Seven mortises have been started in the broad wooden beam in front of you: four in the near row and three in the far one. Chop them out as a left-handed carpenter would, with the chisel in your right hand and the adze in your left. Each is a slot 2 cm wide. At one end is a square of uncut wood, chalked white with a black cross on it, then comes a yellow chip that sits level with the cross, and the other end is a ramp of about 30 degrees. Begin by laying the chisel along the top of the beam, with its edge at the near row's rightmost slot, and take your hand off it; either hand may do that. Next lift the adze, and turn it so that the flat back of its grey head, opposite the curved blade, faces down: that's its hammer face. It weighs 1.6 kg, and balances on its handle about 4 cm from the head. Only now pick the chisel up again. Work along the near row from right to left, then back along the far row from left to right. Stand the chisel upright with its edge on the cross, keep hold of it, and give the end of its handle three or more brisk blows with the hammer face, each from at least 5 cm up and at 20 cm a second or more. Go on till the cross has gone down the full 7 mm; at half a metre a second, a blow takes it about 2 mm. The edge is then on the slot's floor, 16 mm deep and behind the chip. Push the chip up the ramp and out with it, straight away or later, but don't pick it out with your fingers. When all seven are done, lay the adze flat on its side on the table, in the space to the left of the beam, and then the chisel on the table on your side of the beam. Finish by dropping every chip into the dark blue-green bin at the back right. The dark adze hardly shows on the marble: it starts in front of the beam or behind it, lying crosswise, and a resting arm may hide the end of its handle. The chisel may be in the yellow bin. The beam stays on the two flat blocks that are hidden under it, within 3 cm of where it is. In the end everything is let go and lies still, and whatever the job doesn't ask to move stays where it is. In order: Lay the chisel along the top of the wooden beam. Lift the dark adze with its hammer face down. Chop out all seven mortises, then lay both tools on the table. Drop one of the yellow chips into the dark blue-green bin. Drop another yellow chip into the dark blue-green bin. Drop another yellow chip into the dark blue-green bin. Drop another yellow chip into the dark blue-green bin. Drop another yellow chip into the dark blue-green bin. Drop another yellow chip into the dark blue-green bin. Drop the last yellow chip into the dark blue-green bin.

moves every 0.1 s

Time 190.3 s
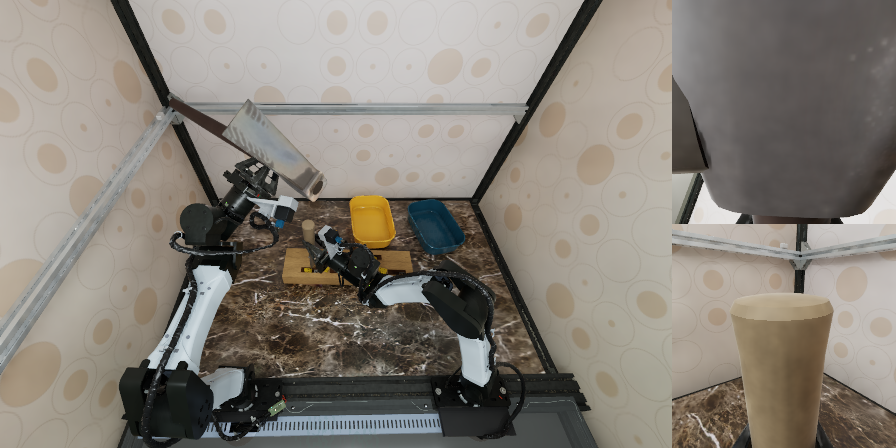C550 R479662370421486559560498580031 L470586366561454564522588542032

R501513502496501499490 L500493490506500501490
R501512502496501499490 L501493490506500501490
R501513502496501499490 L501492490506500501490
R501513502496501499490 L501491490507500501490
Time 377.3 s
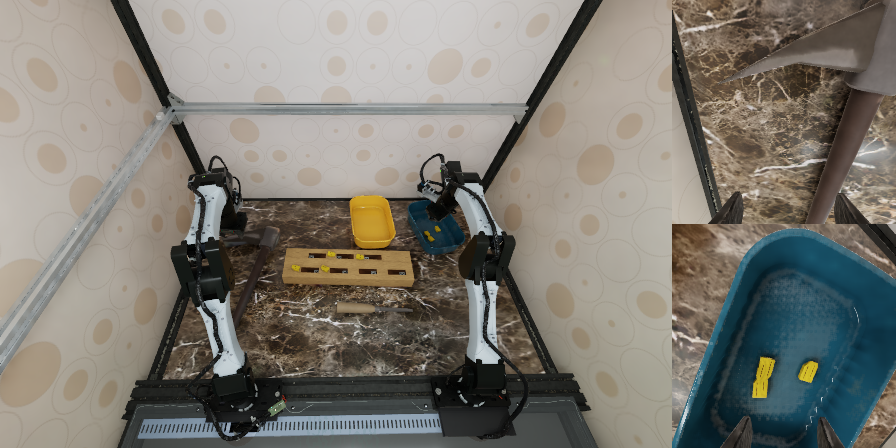C550 R592695420499595530578482559041 L417685386492599507600508497055

R388505465489478500500
R360507445485472500500
R399507454488480499500
R410507442486481498500
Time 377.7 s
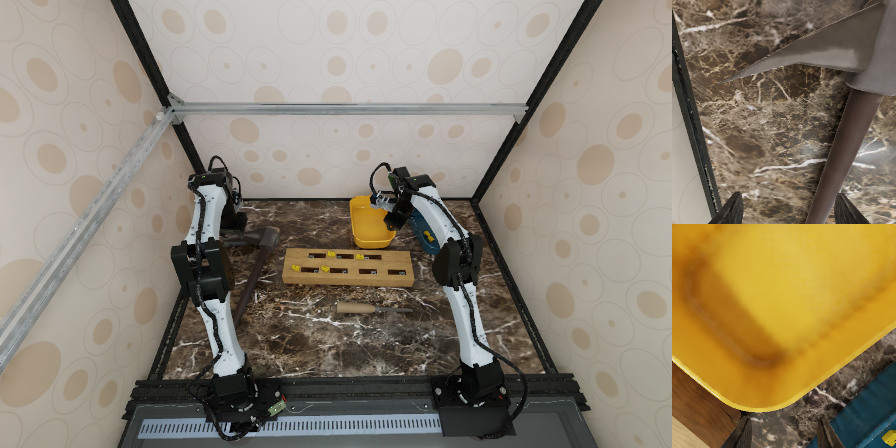C550 R550696407491598520558489581041 L417685386492599507600508497055

R421507433485482496500
R422507423485481494500
R424506421486480493500
R445504435488485494500
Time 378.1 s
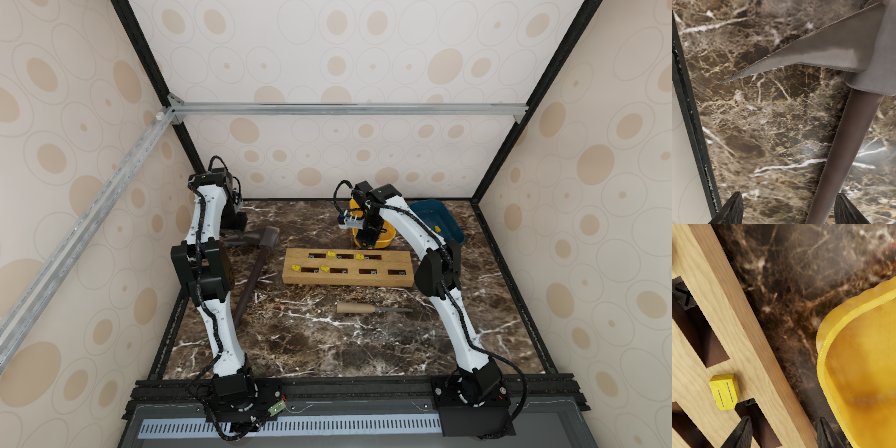C550 R524698387492599507539497592041 L417685386492599507600508497055

R479500462492493495500
R503500486495500496500
R513501497497502497500
R510501497497502497500
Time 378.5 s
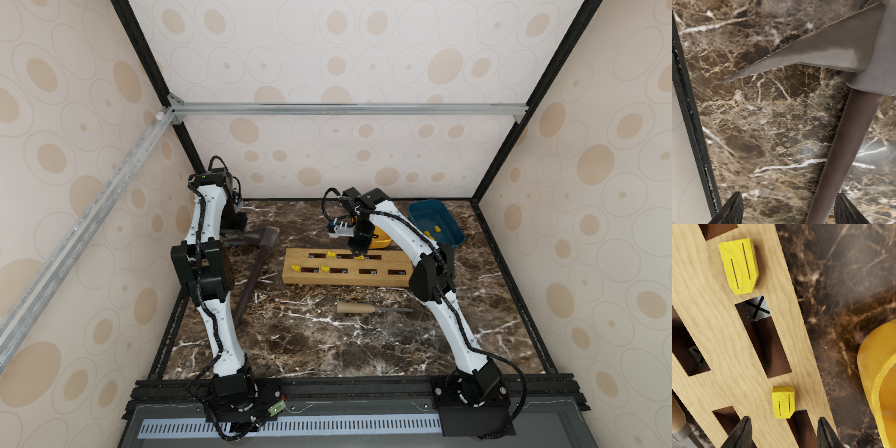C550 R520697382493600503536499593041 L417685386492599507600508497055

R506501495497500497500
R504500494498500497500
R503501495498500498500
R503504496498500498500
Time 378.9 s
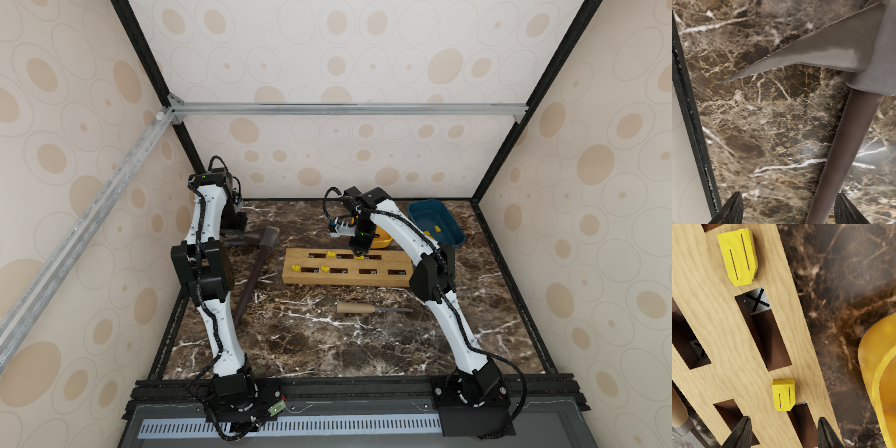C550 R521697381493600503536500593041 L417685386492599507600508497055

R503504497
R502503498
R502503499
R501503499
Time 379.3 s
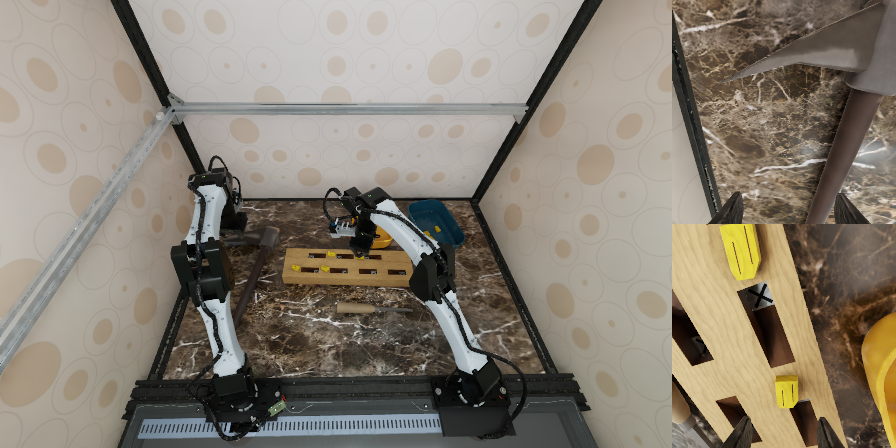C550 R521697381494600502536501593041 L417685386492599507600508497055

R500503500
R500503500
hold
hold
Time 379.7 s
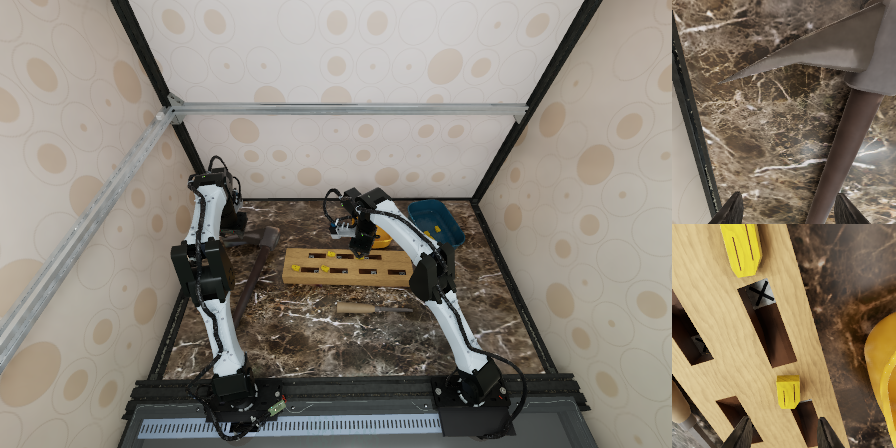C550 R522697380495600501536501593041 L417685386492599507600508497055

hold
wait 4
R499503501
R500506501
R500506501500499500500
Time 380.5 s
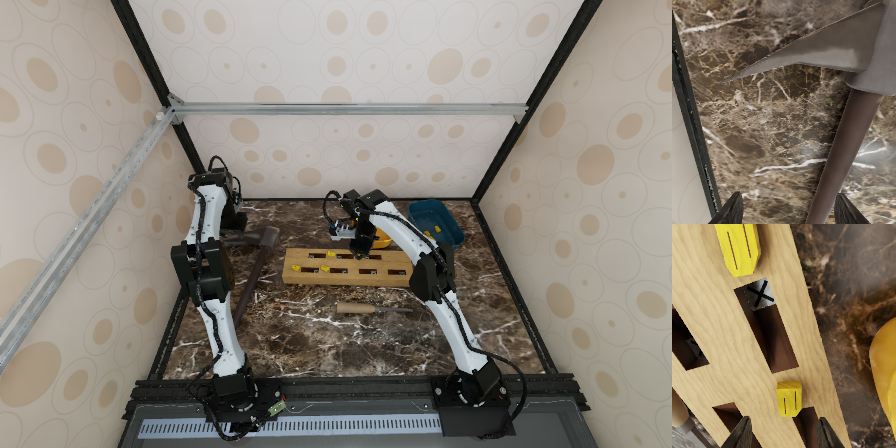C550 R522700380496600499536502593041 L417685386492599507600508497055

R499503502
R498500504503498501500
R499501503502498501500
R499500502
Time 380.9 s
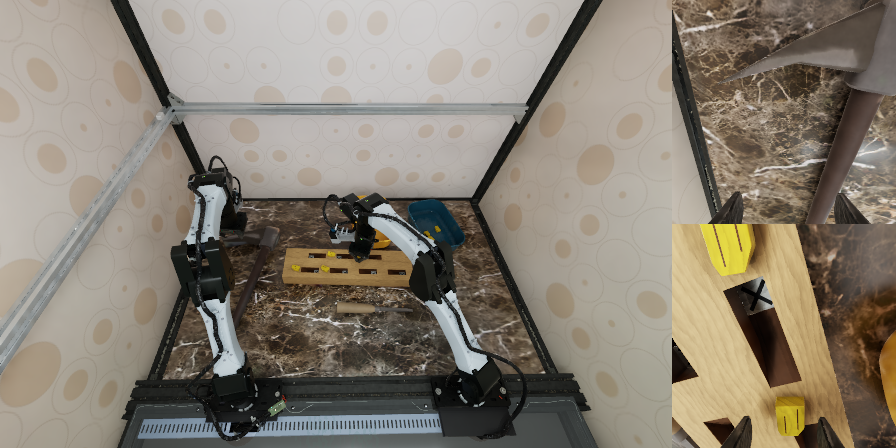C550 R522703380497600498536503593041 L417685386492599507600508497055

R498498503503498502500
R498497502503498502500
R499496502503498502500
R499498502503498502500
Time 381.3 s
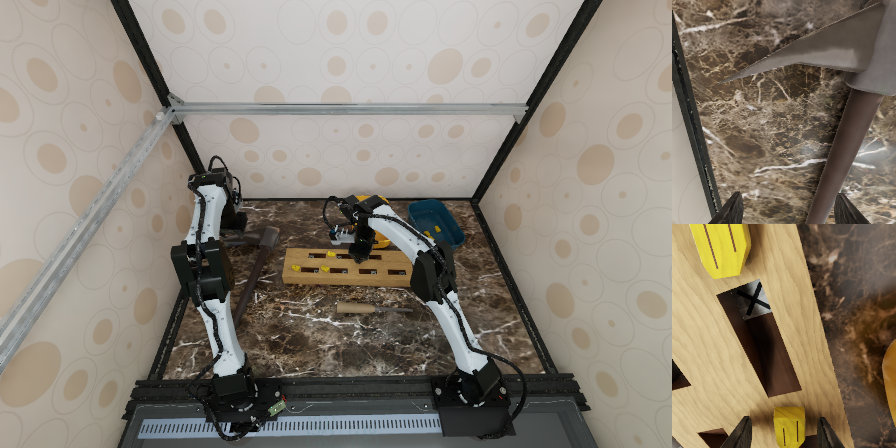C550 R522705380496600499536502593041 L417685386492599507600508497055

R500500500500500500500
hold
hold
hold
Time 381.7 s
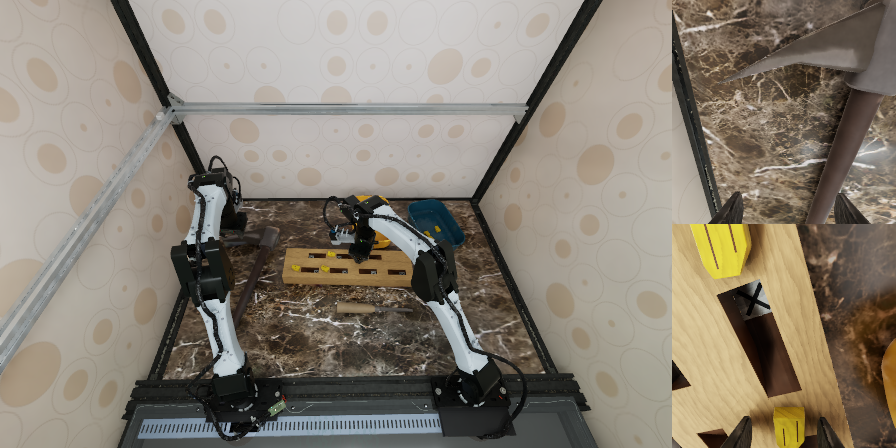C550 R522705380496600499536502593041 L417685386492599507600508497055

R500500500500500500465
R500500500500500500465
R501500499500500500483
R501500499500500500492
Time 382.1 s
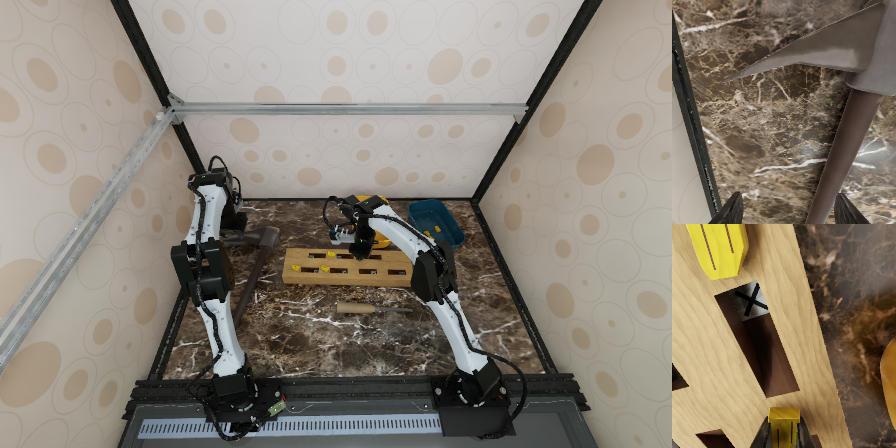C550 R522705380496600500536502593016 L417685386492599507600508497055

R501500499500500500492
R500500499500500500492
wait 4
R504481501501501501490
R506462503502501502490
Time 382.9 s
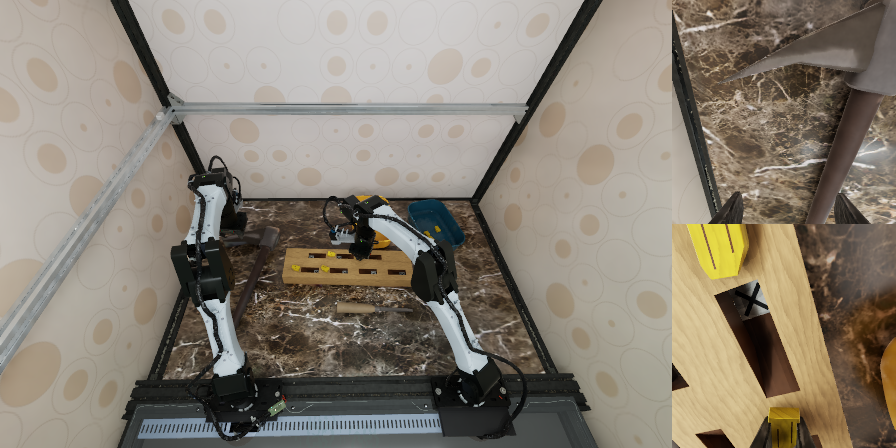C550 R522705380496600500536502593016 L417685386492599507600508497055

R516456508503504502490
R525459513503506502490
R538479512500509499490
R543487513499510498490
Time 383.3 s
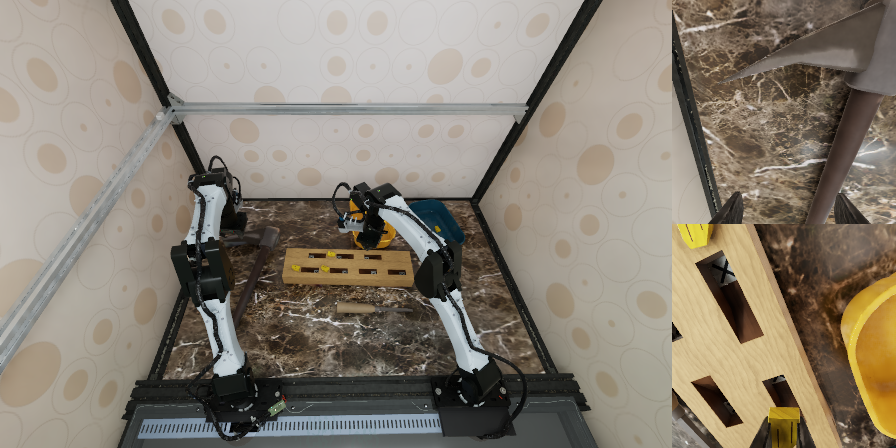C550 R529695385495600502543500591016 L417685386492599507600508497055

R543488516501510499490
R542486516502510500490
R541483516503510501490
R540479518506510502490
